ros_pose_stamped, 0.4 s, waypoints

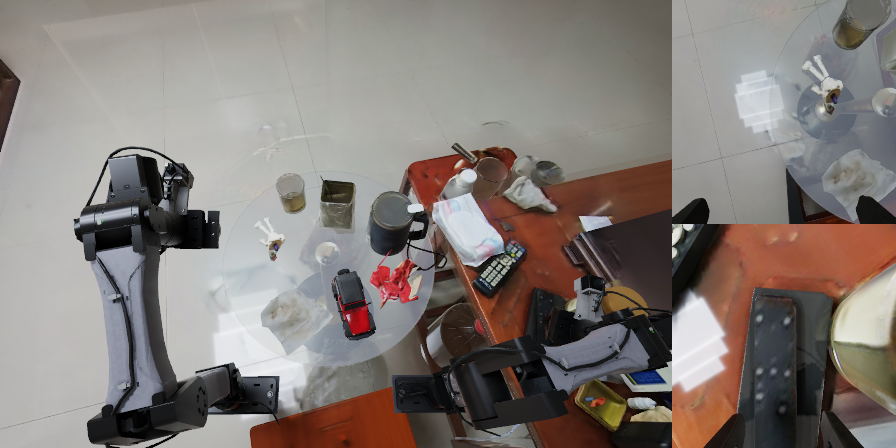R 127 -485 147, 42 -14 -90, -31 -95 1, 49. L 276 283 299, 44 -1 -90, 0 -100 1, 92. Camera -41 16 898, 48 -2 -87, -1 -100 2
right_pose: {position: {x: 0.1266, y: -0.4845, z: 0.1473}, orientation: {x: 0.963, y: -0.151, z: 0.222, w: 0.038}}
right_gripper: {position: 0.0493}
left_pose: {position: {x: 0.2758, y: 0.2828, z: 0.2986}, orientation: {x: 0.974, y: 0.003, z: 0.228, w: 0.005}}
left_gripper: {position: 0.0920}

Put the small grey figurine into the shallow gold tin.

right_pose: {position: {x: 0.2129, y: -0.4476, z: 0.1616}, orientation: {x: 0.973, y: -0.063, z: 0.220, w: 0.006}}
right_gripper: {position: 0.0495}
left_pose: {position: {x: 0.2756, y: 0.2828, z: 0.2987}, orientation: {x: 0.974, y: 0.003, z: 0.228, w: 0.005}}
